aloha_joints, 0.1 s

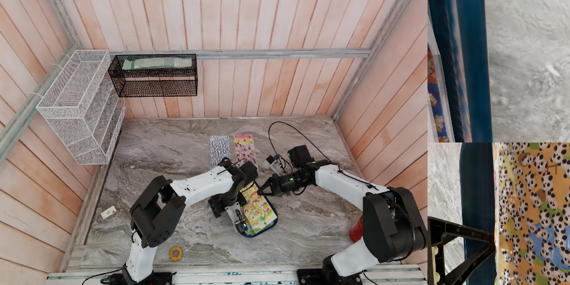R joints 13 91 53 -36 -52 9, 267 -105 119, -1 81 -59, 22 -57 -79, 1. L joints -52 113 86 -63 0 104, 227 18 64, -1 2 -100, -41 91 3, 74. Camera -108 68 874, 63 -1 -78, -2 -100 -1
[-0.905, 1.977, 1.496, -1.104, -0.006, 1.818, 0.82, 0.232, 1.583, 0.930, -0.624, -0.907, 0.149, 0.02]

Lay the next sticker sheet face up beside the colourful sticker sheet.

[-0.905, 1.977, 1.496, -1.104, -0.006, 1.818, 0.82, 0.201, 1.576, 0.970, -0.734, -0.956, 0.076, 0.00]
